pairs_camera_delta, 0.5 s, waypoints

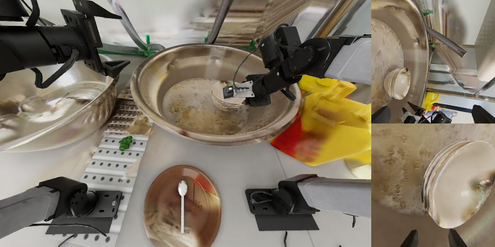R 230 -100 454, -5 10 99, -9 -99 9, 35. L -169 -212 298, 56 -52 64, 13 -72 -69, 92. Camera 462, 1 -60 -80

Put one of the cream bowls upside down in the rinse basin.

R: position x=-4 y=+6 z=+35 rotation rx=-0.2 ry=-0.3 rz=+0.2 grip=-1 | L: position x=+0 y=+0 z=+0
